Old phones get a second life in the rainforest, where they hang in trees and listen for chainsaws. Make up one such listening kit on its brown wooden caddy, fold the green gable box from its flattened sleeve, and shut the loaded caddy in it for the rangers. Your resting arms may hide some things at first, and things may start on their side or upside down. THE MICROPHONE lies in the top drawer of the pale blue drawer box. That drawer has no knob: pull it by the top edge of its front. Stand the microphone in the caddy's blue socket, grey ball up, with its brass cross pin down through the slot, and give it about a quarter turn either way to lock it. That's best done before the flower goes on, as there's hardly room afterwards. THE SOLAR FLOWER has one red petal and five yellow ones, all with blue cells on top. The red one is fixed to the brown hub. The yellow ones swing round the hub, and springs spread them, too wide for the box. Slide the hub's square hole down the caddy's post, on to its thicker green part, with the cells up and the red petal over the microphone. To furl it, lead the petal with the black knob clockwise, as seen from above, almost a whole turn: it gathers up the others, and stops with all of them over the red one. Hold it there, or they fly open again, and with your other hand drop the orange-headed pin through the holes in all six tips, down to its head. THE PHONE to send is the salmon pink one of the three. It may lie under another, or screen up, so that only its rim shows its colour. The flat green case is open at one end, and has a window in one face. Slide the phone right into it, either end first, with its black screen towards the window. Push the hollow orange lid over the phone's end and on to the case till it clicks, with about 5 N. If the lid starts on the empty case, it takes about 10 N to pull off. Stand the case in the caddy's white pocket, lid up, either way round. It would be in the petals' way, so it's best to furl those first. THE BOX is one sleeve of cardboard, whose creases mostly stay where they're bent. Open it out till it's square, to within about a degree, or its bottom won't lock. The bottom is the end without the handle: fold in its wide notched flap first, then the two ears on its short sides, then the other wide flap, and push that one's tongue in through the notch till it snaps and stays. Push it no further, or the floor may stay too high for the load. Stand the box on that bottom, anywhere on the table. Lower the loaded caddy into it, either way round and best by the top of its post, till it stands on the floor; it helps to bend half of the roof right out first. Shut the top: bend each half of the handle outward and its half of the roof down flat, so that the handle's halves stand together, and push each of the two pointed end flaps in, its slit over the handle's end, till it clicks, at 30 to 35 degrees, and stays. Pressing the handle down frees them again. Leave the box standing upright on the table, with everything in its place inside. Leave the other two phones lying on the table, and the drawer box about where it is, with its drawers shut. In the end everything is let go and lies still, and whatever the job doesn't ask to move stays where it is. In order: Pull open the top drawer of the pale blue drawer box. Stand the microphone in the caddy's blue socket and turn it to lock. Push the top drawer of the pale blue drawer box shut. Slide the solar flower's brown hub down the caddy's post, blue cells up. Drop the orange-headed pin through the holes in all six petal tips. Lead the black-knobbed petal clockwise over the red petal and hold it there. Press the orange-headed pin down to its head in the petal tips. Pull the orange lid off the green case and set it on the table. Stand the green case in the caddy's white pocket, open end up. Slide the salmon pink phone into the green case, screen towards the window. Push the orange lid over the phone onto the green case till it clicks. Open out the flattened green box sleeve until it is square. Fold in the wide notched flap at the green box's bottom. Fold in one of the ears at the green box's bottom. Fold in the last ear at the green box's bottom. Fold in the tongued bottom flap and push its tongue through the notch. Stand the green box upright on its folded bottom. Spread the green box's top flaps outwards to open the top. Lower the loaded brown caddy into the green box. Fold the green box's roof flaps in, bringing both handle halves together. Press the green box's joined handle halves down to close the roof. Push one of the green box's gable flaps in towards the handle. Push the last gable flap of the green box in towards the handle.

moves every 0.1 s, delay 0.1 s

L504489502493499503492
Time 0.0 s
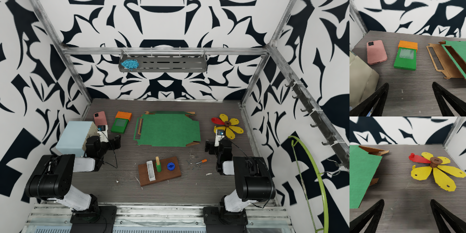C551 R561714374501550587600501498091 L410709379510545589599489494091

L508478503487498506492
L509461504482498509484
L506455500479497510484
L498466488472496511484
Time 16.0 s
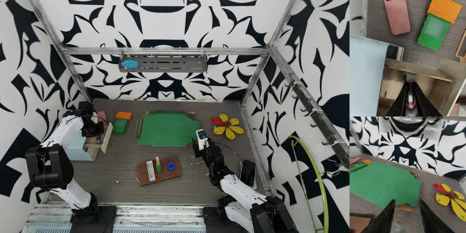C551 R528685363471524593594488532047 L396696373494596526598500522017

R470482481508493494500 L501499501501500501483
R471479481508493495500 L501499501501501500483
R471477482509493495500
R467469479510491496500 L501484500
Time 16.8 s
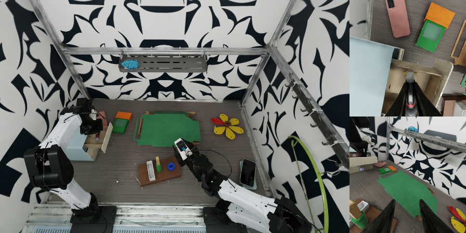C551 R503671348449513585580472553047 L396689375494596528597499523017

R470475481510493495500 L533467478494497489490
R468480480509493495500 L538472475493496487490
R465484480509492494500 L542476473492495485490
R464490482509493495500 L546481474491495484490
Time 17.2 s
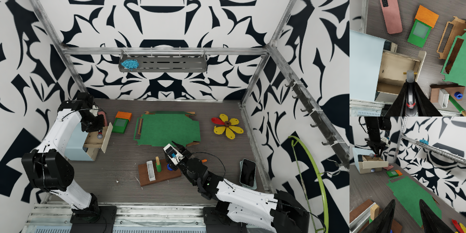C551 R492667340440510579572463559047 L406680371502597524597492525017

R463494484509493497500 L547484476490494483490
R463498485509494497500 L546488477490494483490
R476493491507497500500 L547492478489493483490
R488483497506499504500 L548495480489493483490
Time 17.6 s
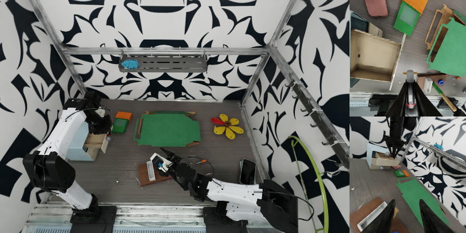C551 R480672334433514573561453564047 L419677365515597517594481530017

R497477502505501506500 L546496482489493483490
R498479502504501506500 L547497482488493483490
R499482502503501505500 L547499482487493483490
R499483502503501505500 L545501482487494484490
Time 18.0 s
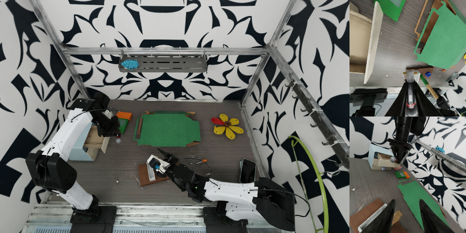C551 R478671334433511573560451563047 L433676361528595511588470536017

R499486501502501504500 L546502481485494483490
R500490501502501503500 L546502481484493483490
R500495500 L544500484486494484490
L545499484485494483490
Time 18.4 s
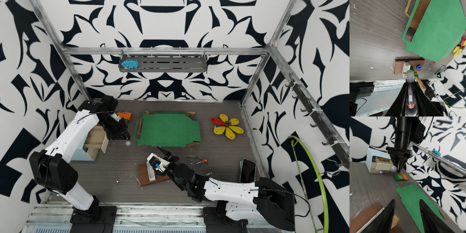C551 R478667334433507574563452561047 L446676356541591502581462544017

L544498485485494484490
L542497487486494484490
L531498490488496488490
L526499492489496490490
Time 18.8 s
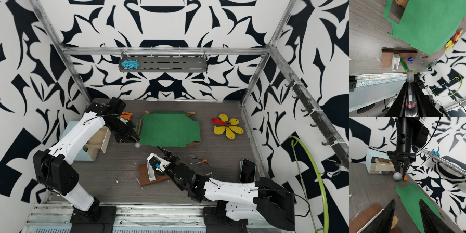C551 R478666334433506574563452561047 L458675352553585496574456551017

L523499493490497491490
L523501493490498491490
L522502492490499492490
L518502494491499493490
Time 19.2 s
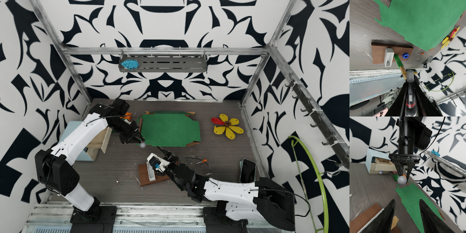C551 R478666334433506574563452561047 L464674350559580493569454556017

L516502494492499494490
L515501494492499495490
L515502494493500495490
L515501494493500495490
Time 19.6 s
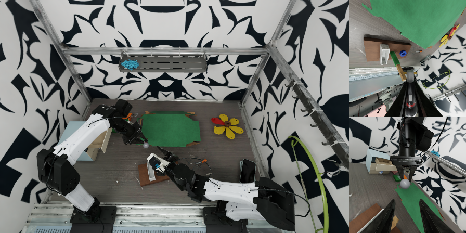C551 R478666334433506574563452561047 L467674349563577491566453559017

L512502495493500495490
L508502496494500496490
L506503496494500497490
L505504496495501498490
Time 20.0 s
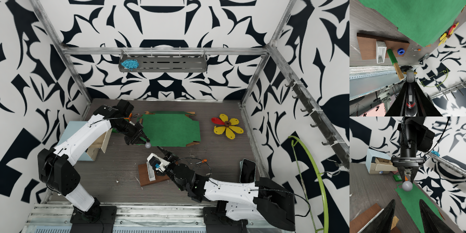C551 R478666334433506574563452561047 L469673349565575490564452560017

L504503496495501498490
L504503496495501498490
L503503496496501499490
L502502497497501499490
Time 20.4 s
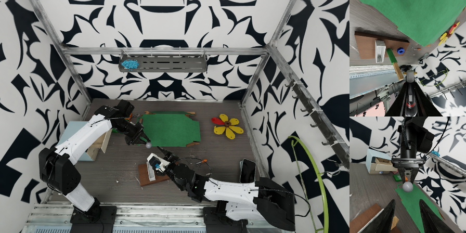C551 R478666334433506574563452561047 L470674349566574489564453561017

L501500497
L500500498
hold
hold
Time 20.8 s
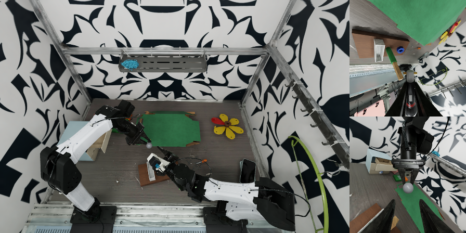C551 R478666334433506574563452561047 L471674348567573487563453562017

hold
hold
hold
R493498507499500498500
R486495513499499497500
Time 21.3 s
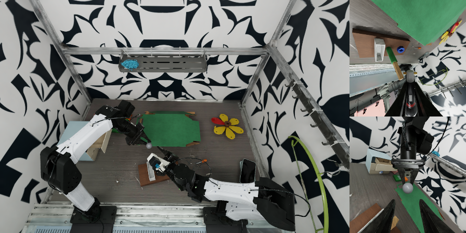C551 R478666334433507574563452561047 L471674348567573487563454562017

R481495519500499497500
R479501521499499497500
R484508517499499496500
R488506512
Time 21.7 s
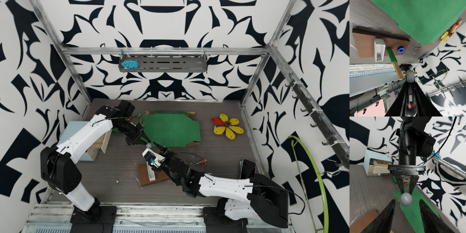C551 R473664339433508574563451561047 L471674348567573487563454562017

R493502507
R495501506
R496502505500499500460
R497502505500500500460
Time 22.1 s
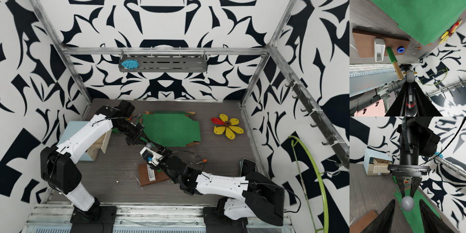C551 R471665340433509574561451562037 L471674348567573487564454562017

R497502505500500500473
R497502504500500500476
R497501504500500500476
R498501503500500500476
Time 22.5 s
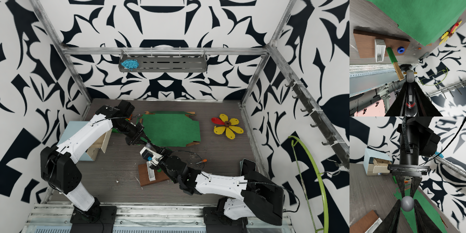C551 R471665340433508574561451562026 L470675348566574487564454562017

R499500503 L502498499
L502498498
L503498498
L503498498
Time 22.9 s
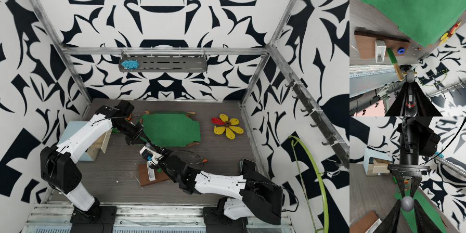C551 R471665341433508574561451562026 L470675349566574488563454562017

L503498497
L503498497
L503498497499501500517
L503498497499501500517
L502499497499501500515
R501501497 L496501502
R501501496 L492503507500496501500
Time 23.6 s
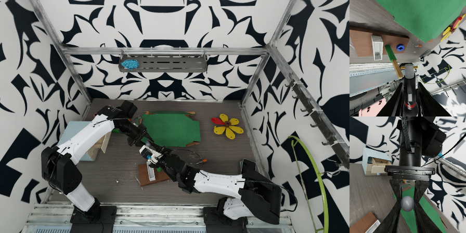C551 R470665342433509574562450561026 L473674346566573485566453559032

R501501497 L492503507500497501500
R502501498 L495503505
R502501498 L497503502
R502501498 L489491503
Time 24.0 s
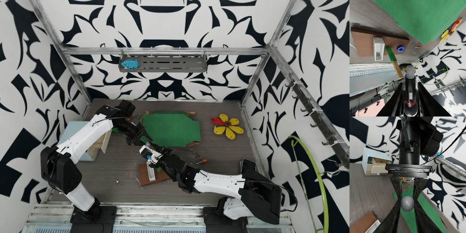C551 R470665342433509574562450561026 L471674348567573486564453561032

R502501498 L479480504
R512498501493505501490 L476482498506505500500
R521494504487509502490 L478491488510511499500
R530492507483513503490 L486507473514517498500
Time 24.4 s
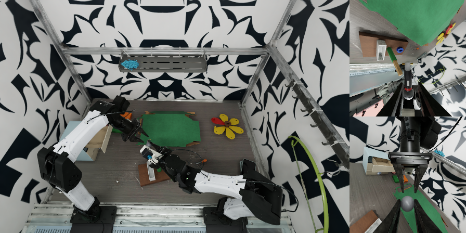C551 R472666342434511574562453562026 L466670350567574489563452561032

R533493510480516503490 L490514467517520497500
R534501510479518502490 L493516468521521496500
R536510510477519501490 L496517473524522494500
R536519508477520500490 L499519476526522494500
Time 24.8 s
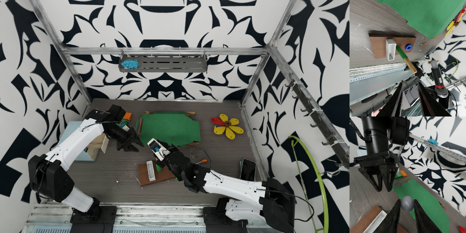C551 R480662342442521579572467561026 L461675340565574485571446545032

R536522507477520499490 L501520477526522494500
R533526504477520499490 L505520478527523493500
R531528502478520500490 L507521481527523493500
R527533499478520500490 L511522484527522493500
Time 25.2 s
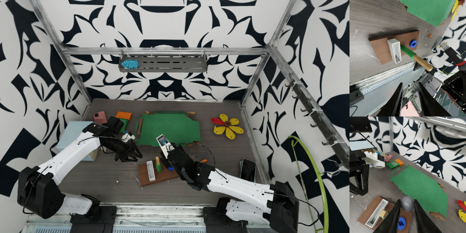C551 R489669343455539581582481554026 L460684330566574486575437520032

R524537498479520500490 L514523486527522493500
R517539498480520499490 L518522490526521493500
R512539498482518498490 L518519494525519493500
R509532498485516498490 L517515499522516494500
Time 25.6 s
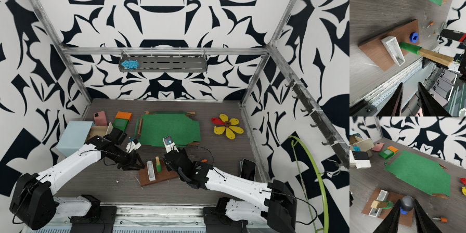C551 R495681341468556577590493543026 L463693323567572485572431493032

R507524498489514499490 L516511502520513495500
R504517499492512499490 L515507504518510495500
R501514499494510499490 L513506503515508496500
R500511499495508498490 L511506503513507496500
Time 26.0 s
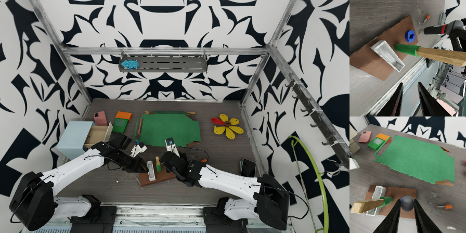C551 R496690340477566572595498533026 L467697321568572486568431476032

R500509499497506498490 L510504503511506497500
R500507499498505498490 L509504502510506497500
R499507499498505497490 L508505501509506498500
R499508499497505497490 L508507500509506498500
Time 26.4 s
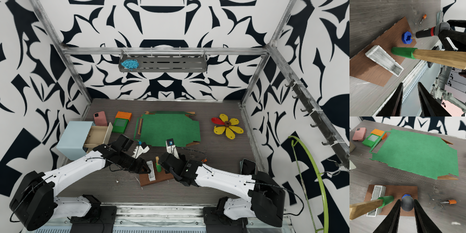C551 R496693339480569569596501528026 L469698321570571488565430469032

R500507500498504496490 L507507500508505499500
R501503501499503497490 L505506501507504499500
R501500501500502497490 L503504502506503499500
R500499501501501497490 L502503502505502499500
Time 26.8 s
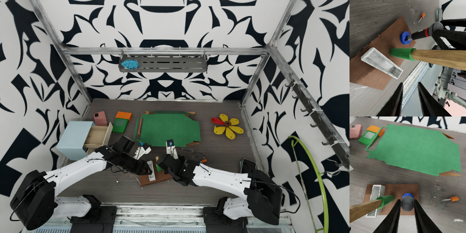C551 R496695338482571568597502524026 L471700321570570488563431464032

R500499501501501496490 L502503501504502500500
R500499501501500496490 L502503501504502500500
R501499501501501496490 L502502501503502500500
R502500501501501497490 L501502501
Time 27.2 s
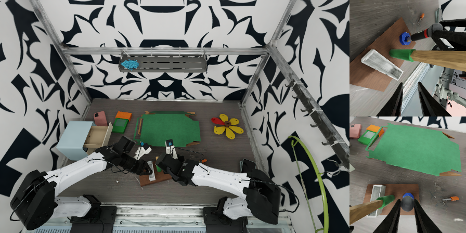C551 R495695338483572568597501524026 L471700321570570489562432462033

R502500501
hold
hold
hold
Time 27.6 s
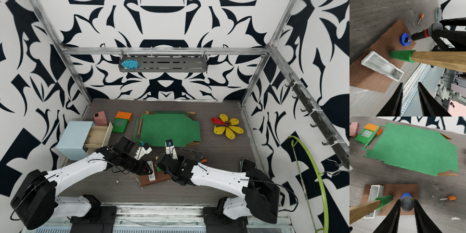C551 R496695338485571568597498523026 L471700322570570489562432460033

hold
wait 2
R499503498503500500490
R499506496505501500490
R499506497505501500490
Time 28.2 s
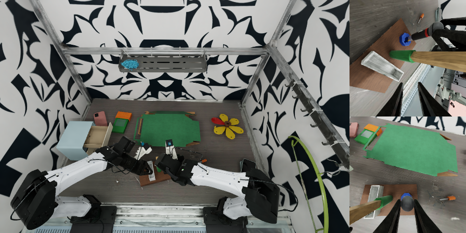C551 R496695338485571569597498524026 L471700322570570489562432460033

R503508498503502500490
R504507501
R504506500
R504508499
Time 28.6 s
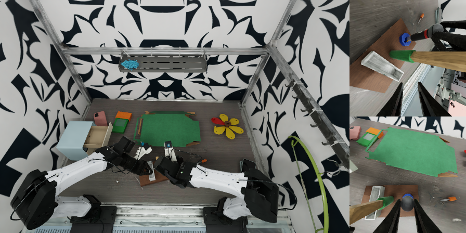C551 R495695338485568572597497523026 L471700322570570489562432460033

R504510499
R503511499
R501509499
R501509499
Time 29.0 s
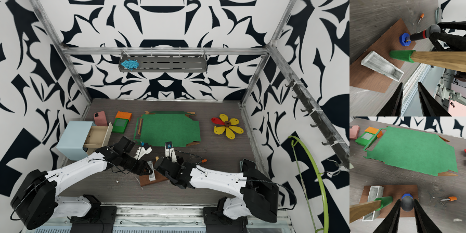C551 R495697338486568572597497522026 L471700322570570489562432460033

R502510499
R502510499
R502510499
R501511499
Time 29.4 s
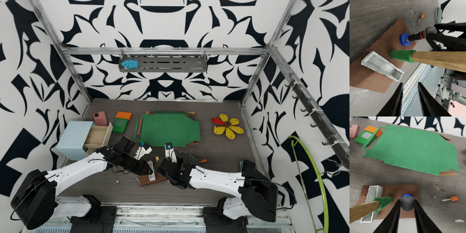C551 R496698338486568572598497522026 L471700322570570489562432460033

R501512499
R501515499
R501516498
R501512498
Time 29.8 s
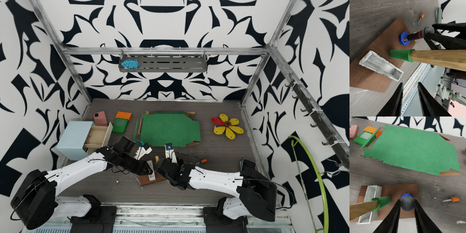C551 R496700338486567573598497521026 L471700321570571489562432460033

R501509498
R501506498
R501506498
R501506498
